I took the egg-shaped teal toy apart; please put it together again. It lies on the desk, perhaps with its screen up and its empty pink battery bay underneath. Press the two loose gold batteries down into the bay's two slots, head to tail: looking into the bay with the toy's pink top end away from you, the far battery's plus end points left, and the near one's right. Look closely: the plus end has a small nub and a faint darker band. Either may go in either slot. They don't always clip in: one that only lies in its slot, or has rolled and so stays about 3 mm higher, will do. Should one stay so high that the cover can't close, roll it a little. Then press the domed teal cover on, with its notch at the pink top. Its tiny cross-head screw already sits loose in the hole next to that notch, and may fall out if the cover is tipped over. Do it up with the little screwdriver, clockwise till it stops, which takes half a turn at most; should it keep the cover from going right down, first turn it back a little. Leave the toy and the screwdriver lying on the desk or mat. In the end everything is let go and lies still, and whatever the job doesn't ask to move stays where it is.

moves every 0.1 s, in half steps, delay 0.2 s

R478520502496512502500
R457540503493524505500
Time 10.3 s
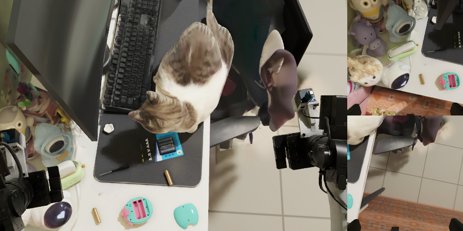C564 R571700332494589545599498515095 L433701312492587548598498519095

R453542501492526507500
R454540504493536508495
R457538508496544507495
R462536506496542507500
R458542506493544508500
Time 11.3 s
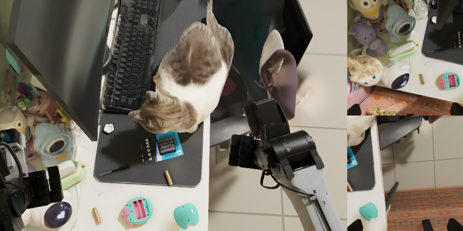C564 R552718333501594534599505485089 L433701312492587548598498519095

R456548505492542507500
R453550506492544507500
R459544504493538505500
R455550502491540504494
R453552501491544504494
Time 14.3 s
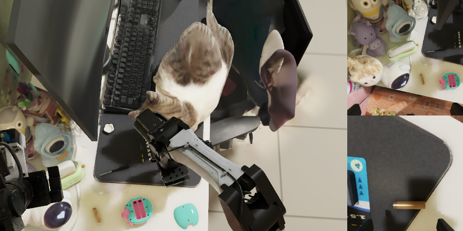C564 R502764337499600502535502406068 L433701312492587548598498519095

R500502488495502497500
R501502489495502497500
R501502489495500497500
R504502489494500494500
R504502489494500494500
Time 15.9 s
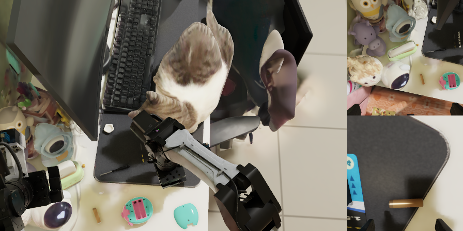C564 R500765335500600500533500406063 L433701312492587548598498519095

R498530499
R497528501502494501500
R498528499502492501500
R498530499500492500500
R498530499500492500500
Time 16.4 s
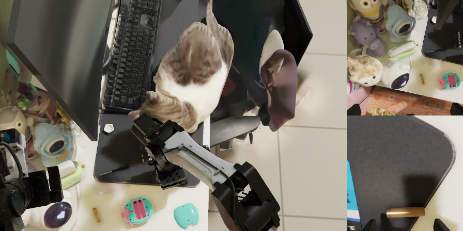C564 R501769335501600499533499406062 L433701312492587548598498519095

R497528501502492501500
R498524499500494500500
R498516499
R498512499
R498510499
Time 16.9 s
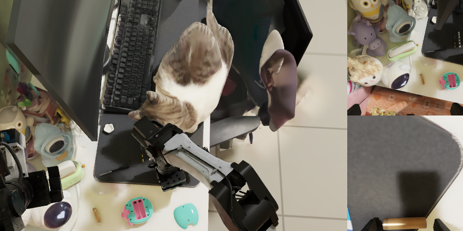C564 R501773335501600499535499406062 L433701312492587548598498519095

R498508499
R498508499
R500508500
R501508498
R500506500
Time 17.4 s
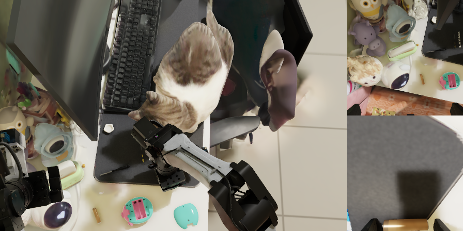C564 R500773335501600499536499407062 L433701312492587548598498519095

R501504498
R501504498
R501504498
R501504498
R501504498
R501504498
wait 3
R501504498500500500479
R501504498500500500479
R504502493497500498488
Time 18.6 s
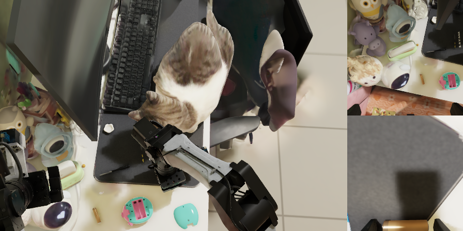C564 R500773335500600500537500407057 L433701312492587548598498519095

R508502491
R508502491
R506502490
R506476490497494498507
R507450492497488498500
R502424488497476498500
R493396487500468500500
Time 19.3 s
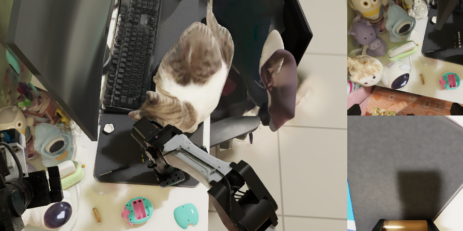C564 R500773335500600501538501407044 L433701312492587548598498519095

R463404479506460506500
R443422463508456509500
R445438464510462510500
R440448464512464511500
R441454471513468514500
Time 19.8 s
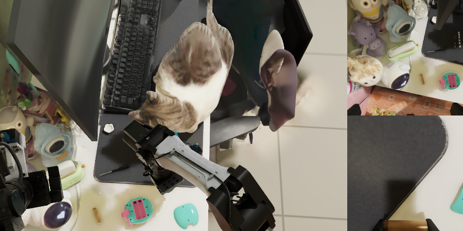C564 R498767327506600494557492418044 L433701312492587548598498519095

R440456473513470514500
R451456486513478514500
R454458492513482514500
R457460499512484516500
R456462500512486516500
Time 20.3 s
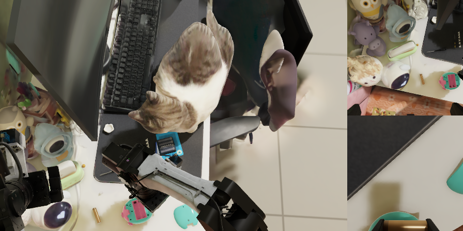C564 R490767317507600494573491432044 L433701312492587548598498519095

R456462500512486516500
R457464503512488516500
R459464507512490516500
R460466510512492516500
R457466510512492516500
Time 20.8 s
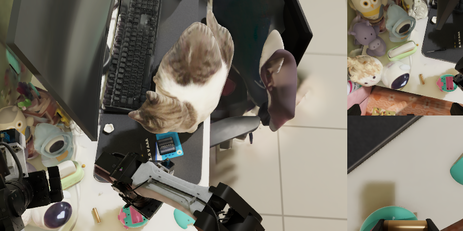C564 R487767312507600494579491440044 L433701312492587548598498519095

R456466509512492516500
R458468513512494516500
R462468518509450517500
R467468522506406517500
R468468523506368517500
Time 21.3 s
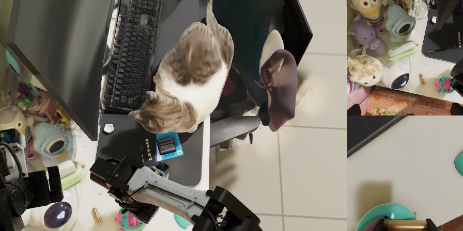C564 R485767310507600495583491445044 L433701312492587548598498519095

R469470522505348519500
R469470522505338516500
R469470522504334518500
R469470522504332518500
R469470522504330518500
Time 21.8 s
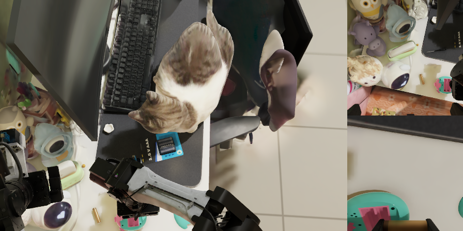C564 R485767311507600494596495529044 L433701312492587548598498519095

R470470520504330518500
R472470521504328518500
R472470521505328516500
R472470521506328517500
R472470521506376517500
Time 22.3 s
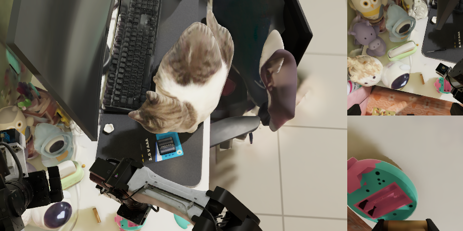C564 R484767312508599494535503593044 L433701312492587548598498519095

R472470521507422516500
R472470521509460517500
R472470521510480515500
R472470521510490515500
R472470521510496515500
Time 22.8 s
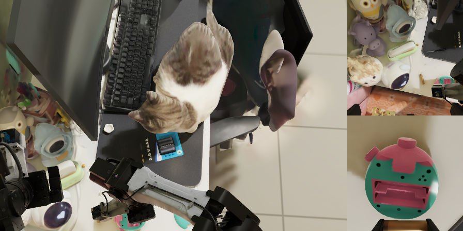C564 R484767312509599494475508597044 L433701312492587548598498519095

R473470519508498514500
R477472517507502511500
R484478512506502510500
R494486506503502506500
R501490503
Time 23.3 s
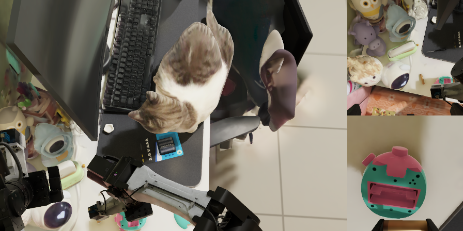C564 R480765315504600498471503596044 L433701312492587548598498519095

R503494499
R504498498
R504504498
R505504498
R504504498
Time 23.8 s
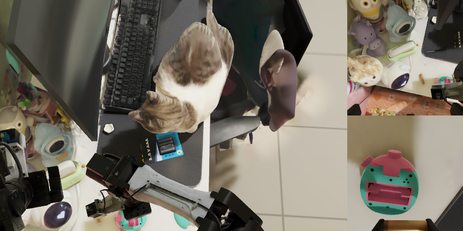C564 R479763315502600499471501596044 L433701312492587548598498519095

R505504496
R502504497
R504502498
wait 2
R489504487500510500500
R481508478500518500500
R482508478500518500500
R479510477500516500500
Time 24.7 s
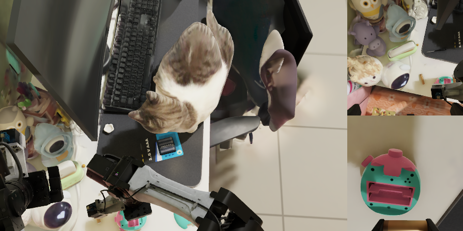C564 R480763315502600499473502596044 L433701312492587548598498519095

R480514482500516500500
R481516485500516500500
R480518486498514499500
R485524489499510497500
R488530493499506497500
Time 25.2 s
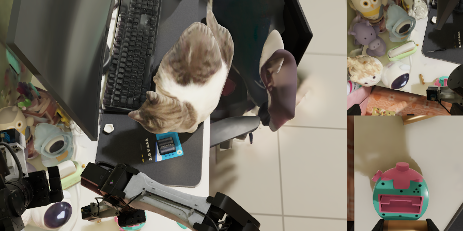C564 R477763311502600499482501598044 L433701312492587548598498519095

R488536498
R492536498
R495536497
R498536496497500494500
R498534496497500494500
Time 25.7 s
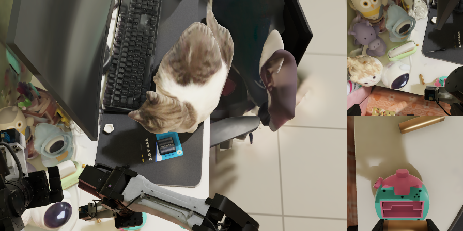C564 R476763310500600500486500599044 L433701312492587548598498519095

R498534496497500494500
R498532496
R498526496
R497514498
hold
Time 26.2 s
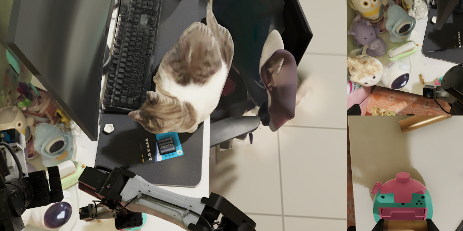C564 R476767310502600499486502599044 L433701312492587548598498519095

R497498501
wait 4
R498498499
R498496499
R498496499
R498496499
R498498499502500501514
R498496499502500501509
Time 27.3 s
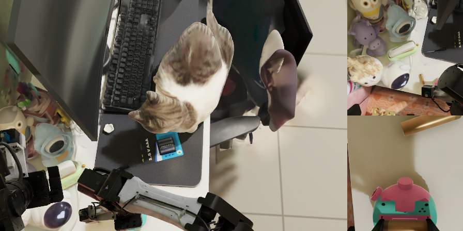C564 R475768309503600499486502599044 L433701312492587548598498519095

hold
hold
hold
hold
hold
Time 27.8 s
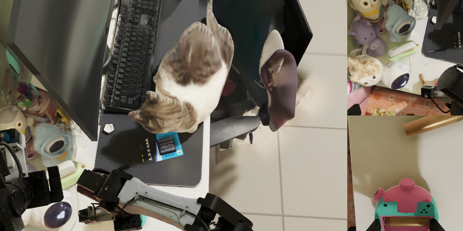C564 R475768309503600499486502599053 L433701312492587548598498519095

R499484502
R496472502
R497472501500544500500
R500478500500590500500
R506488497498626499473
R509494496497646498473
R506494497498656499466
R506494497498660499480
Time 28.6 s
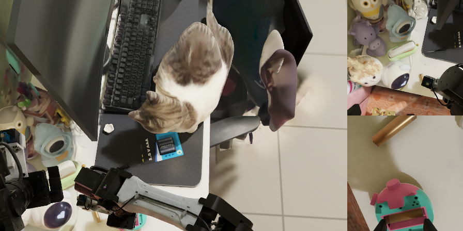C564 R474766310501600499525500597033 L433701312492587548598498519095

R505494496498662499491
R505494496498664499500
R504494498498620499500
R504494498498574499500
R504494498498538499500
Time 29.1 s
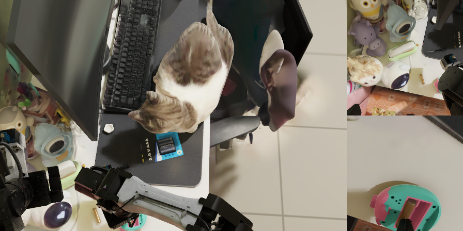C564 R476766309501600499593499538002 L433701312492587548598498519095

R504494498500518500500
R503494499500510500500
R503494499
R503494499
R503494499
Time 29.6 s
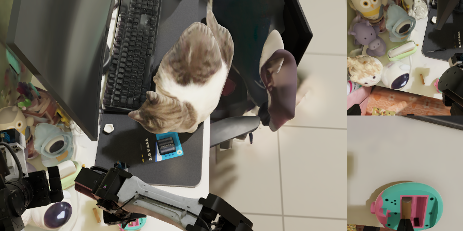C564 R476766308500600499599500514002 L433701312492587548598498519095

R503494499
R500494500
R500494500
R500494500
R500494500
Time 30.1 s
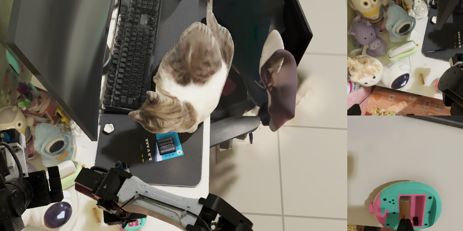C564 R476766308501600498599499513002 L433701312492587548598498519095

R499494502
R500496500
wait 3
R499508502
R501514503
R501516503500500500500
R501520503
R501524503
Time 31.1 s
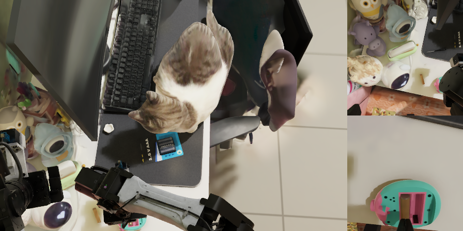C564 R476765308500600499599500513002 L433701312492587548598498519095

R503528502
R503532502499502497500
R503528502
R502524501
R503522502
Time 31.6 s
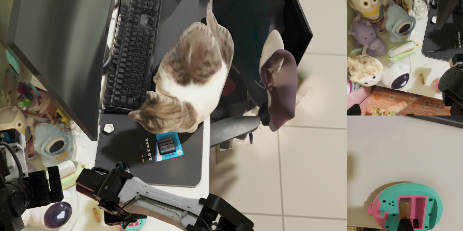C564 R476766308500600499599500513002 L433701312492587548598498519095

R503522502
R504522500
R504522500
R504520500
R503518502
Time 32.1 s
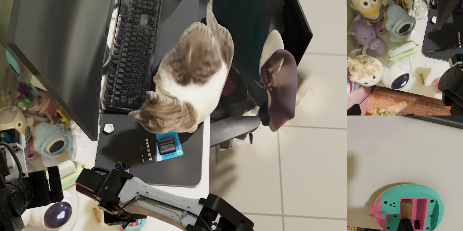C564 R476767308500600499599500513002 L433701312492587548598498519095

R502516501
R502514501
R502514501
R502512501
R503508499
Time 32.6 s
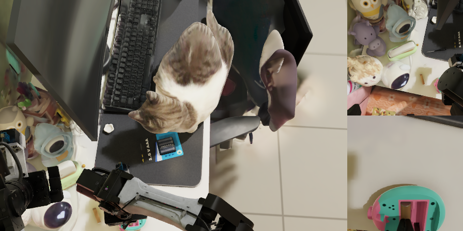C564 R476768308500600499599500513002 L433701312492587548598498519095

R503508499
R503508499
R503508499
R503508499
R503506499
R503506499
R503506499
R503506499
R503506499
R503506499
R504510500
R505512498
R507514499498498496500
R508516498
R506516497
R507516495
R507516495
R506516497
R507516495
R507516495
R507516495
R506516497
R507516495
R507516495
R507516495
R507516495
R507516495
R504494498
R501472498498498499500
R492456498503496499505
R486442497508494502505
R469448498518486508508
R453458498530480512508
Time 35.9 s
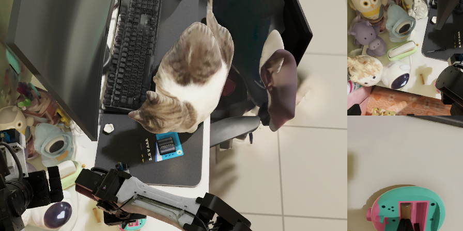C564 R476767308502600498599499513002 L433701312492587548598498519095

R440470496536474513511
R430476502541472516507
R433480508541472516511
R442482513537476516508
R451484514533480514500
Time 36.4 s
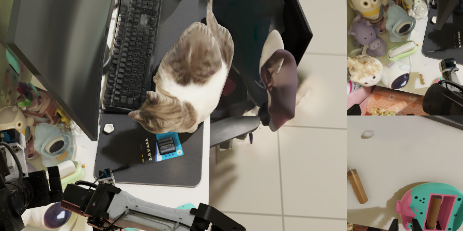C564 R467766306497599514597499524018 L433701312492587548598498519095

R463478513525486512500
R465476513522486510507
R467474509519486511507
R468476507519486511500
R468476505519486511500
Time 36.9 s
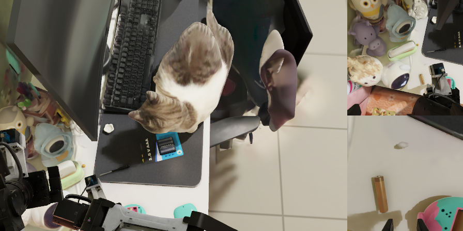C564 R461768307492596527594499533028 L433701312492587548598498519095

R469474503517488510500
R468474505517488510500
R475474504516490509500
R481472505512492507500
R485472506510494506500
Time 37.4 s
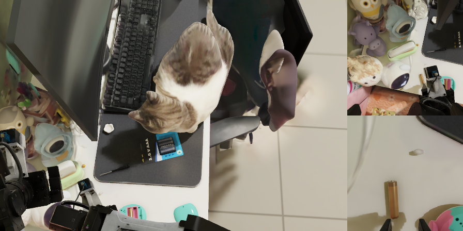C564 R458769307488594533592498538030 L433701312492587548598498519095

R486470504508494507500
R486470504508494507500
R487470502508496507500
R490472501506496506500
R490472501503498506500
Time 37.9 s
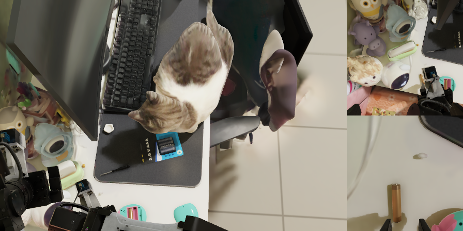C564 R457769308487593535592498540030 L433701312492587548598498519095

R492474502502498505500
R494476503502500505500
R494476503502500505500
R494476503502500505500
R495480502
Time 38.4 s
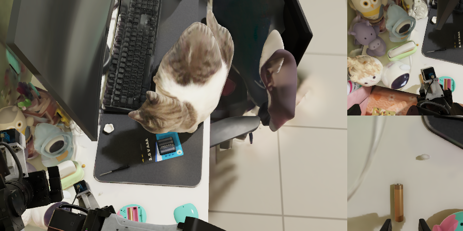C564 R456769307487592536591497542030 L433701312492587548598498519095

R496486502
R497494501
hold
hold
R502504501
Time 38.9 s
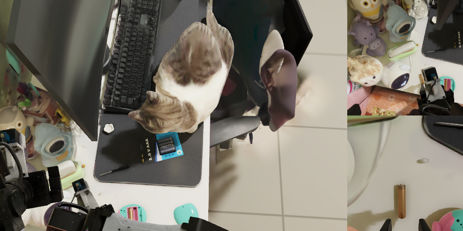C564 R455765308484591537591499542030 L433701312492587548598498519095

R502504501
hold
R502504501
R503504499
R503504499
R503504499
R503504499
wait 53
R496514507
R492524509
R490532513
R491532508
R491536511498498499492
R491534511500498500492
R491532511500498500495
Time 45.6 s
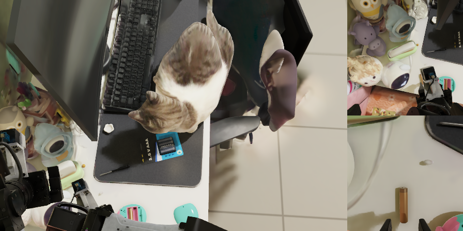C564 R455767308484591537591499542029 L433701312492587548598498519095

R491534508
R491534508
R490534510
R492528509
R493522508
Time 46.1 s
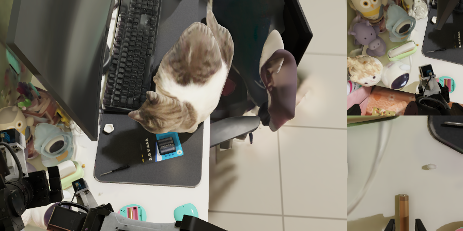C564 R454771310483591537591499542023 L433701312492587548598498519095

R493516505
R494514503
R495514502
R495512502
R496508500
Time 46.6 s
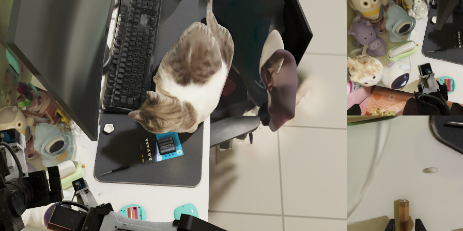C564 R453772310484591538591499542023 L433701312492587548598498519095

R496502500
R497502501
hold
hold
hold
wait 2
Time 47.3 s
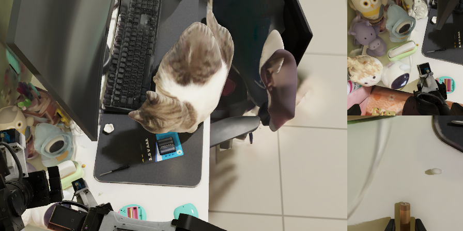C564 R453773311483591537590499543023 L433701312492587548598498519095

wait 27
R501502498500500500486
R500502500500500500486
R503502499499500497493
R504500500
R504500500
R504500500
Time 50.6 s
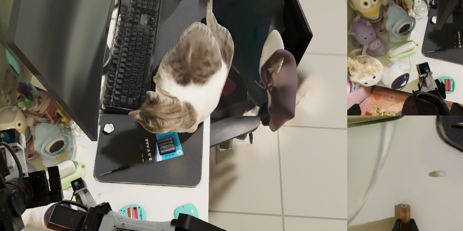C564 R452773311482591537590501543010 L433701312492587548598498519095

R504476500
R504450500
R504426500
R499404502
R525408500502510508500
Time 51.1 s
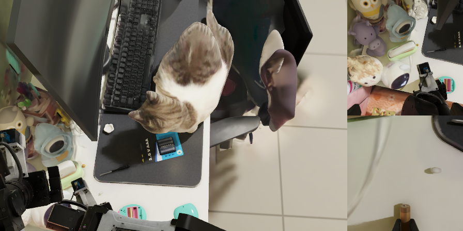C564 R454772310486592536590497543010 L433701312492587548598498519095

R557420498504520509500
R561430498504522509500
R566434501507528513500
R559440506509528517500
R562450505510530515500
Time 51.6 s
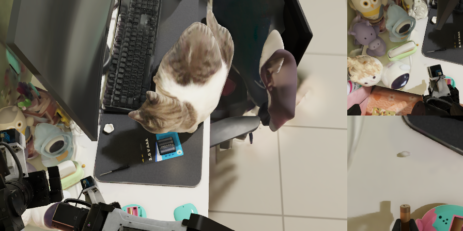C564 R462767309492594534593494537010 L433701312492587548598498519095

R541448509509524517500
R526452510511522518500
R522458510511518518500
R520462509511516518500
R515460511511514518500
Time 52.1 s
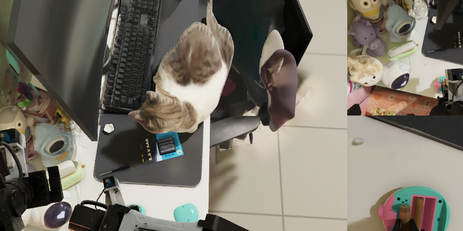C564 R474767308498594535597493525010 L433701312492587548598498519095

R507458513511512518500
R507460513512512516500
R510464510510512515500
R513466510509512512500
R514468508509510512500
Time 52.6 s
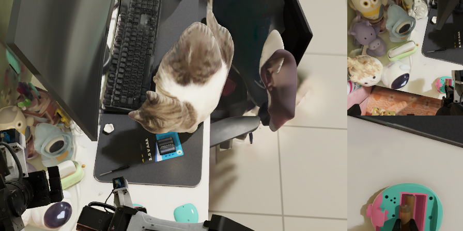C564 R477767307498593537598495519010 L433701312492587548598498519095

R509468508508508509500
R508468507508506509500
R505466507507506508500
R505468507507504508500
R503466506507504508500
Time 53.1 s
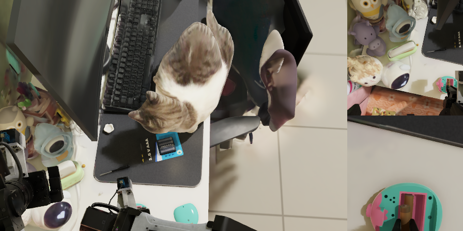C564 R479767308497592538599496516010 L433701312492587548598498519095

R503468506507504508500
R501468507507504508500
R498472508505502507500
R497482505504502505500
R499494502
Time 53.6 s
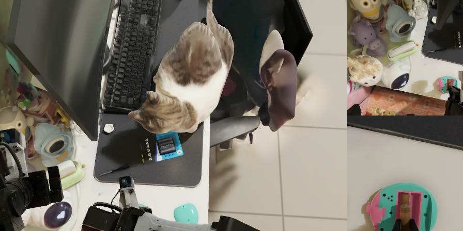C564 R480764308495592540599499514010 L433701312492587548598498519095

hold
hold
hold
hold
hold
